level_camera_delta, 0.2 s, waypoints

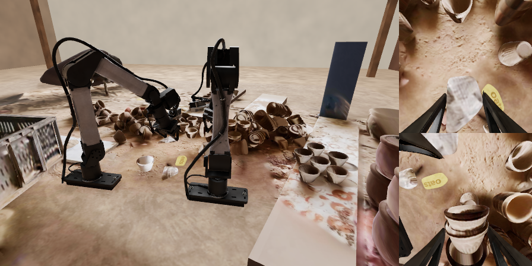R 47 354 915, -23 97 7, 33 1 94, 70. L -130 406 920, 23 89 38, 87 -1 -50, 59. Camera 489, 0 39 92, 100 0 0

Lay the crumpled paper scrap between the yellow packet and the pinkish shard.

R500500500500500500494 L476518460499471503494
